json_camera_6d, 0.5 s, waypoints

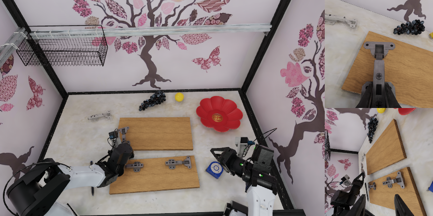R 216 186 770, -58 -22 78, 51 65 56, 42. L -185 171 912, -3 -39 92, 96 -27 -8, 16. Camera 891, -1 -63 -77
{"right": {"position": [0.216, 0.186, 0.770], "rotation": [0.633, -0.729, 0.258, 0.514, 0.646, 0.564], "gripper": 0.042}, "left": {"position": [-0.185, 0.171, 0.912], "rotation": [-0.281, -0.878, -0.388, 0.959, -0.271, -0.082], "gripper": 0.016}}

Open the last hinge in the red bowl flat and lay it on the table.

{"right": {"position": [0.216, 0.186, 0.769], "rotation": [0.633, -0.730, 0.257, 0.514, 0.645, 0.566], "gripper": 0.042}, "left": {"position": [-0.316, 0.159, 0.934], "rotation": [-0.436, -0.772, -0.461, 0.645, -0.626, 0.438], "gripper": 0.000}}
